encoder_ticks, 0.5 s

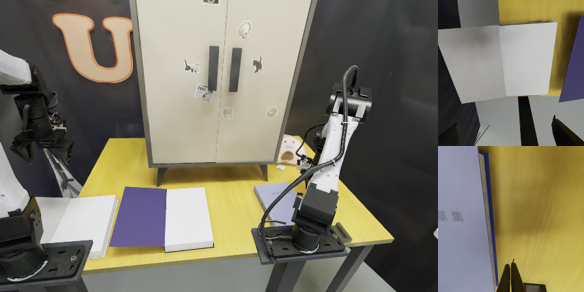R joints -36 135 75 -33 -2 -41, 308 -523 72, 0 5 -100, 9 -99 -5, 0. L joints 12 96 70 -65 -1 13, 283 379 271, -2 3 -100, 0 -100 -3, 91. Camera -320 -17 683, 84 -15 -52, -14 -99 7
1641,3582,2905,1676,2029,1584,0,2187,3144,2843,1312,2031,2190,91

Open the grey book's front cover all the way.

1650,3638,2836,1781,2021,1598,0,2187,3144,2843,1312,2031,2190,92
